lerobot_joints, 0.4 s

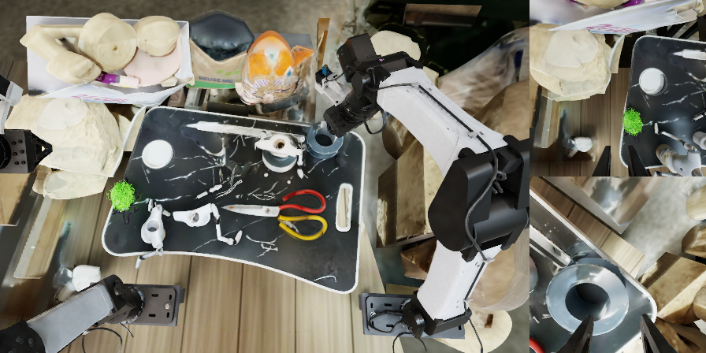R joints 19 121 100 -58 -3 -16, 424 -156 70, 15 10 -98, 58 -82 0, 46. L joints 29 76 82 -72 14 26, 271 416 238, 45 -1 -89, 0 -100 1, 17. Camera 68 -5 712, 32 4 -95, 4 -100 -3
{"right_j1.pos": 18.8, "right_j2.pos": 121.4, "right_j3.pos": 99.9, "right_j4.pos": -58.3, "right_j5.pos": -2.8, "right_j6.pos": -16.3, "right_grip.pos": 48, "left_j1.pos": 29.3, "left_j2.pos": 75.8, "left_j3.pos": 81.7, "left_j4.pos": -72.4, "left_j5.pos": 13.6, "left_j6.pos": 26.3, "left_grip.pos": 18}

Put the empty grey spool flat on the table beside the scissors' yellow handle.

{"right_j1.pos": 18.8, "right_j2.pos": 123.6, "right_j3.pos": 95.6, "right_j4.pos": -51.5, "right_j5.pos": -2.8, "right_j6.pos": -16.4, "right_grip.pos": 48, "left_j1.pos": 29.3, "left_j2.pos": 75.8, "left_j3.pos": 81.7, "left_j4.pos": -72.4, "left_j5.pos": 13.6, "left_j6.pos": 26.3, "left_grip.pos": 18}
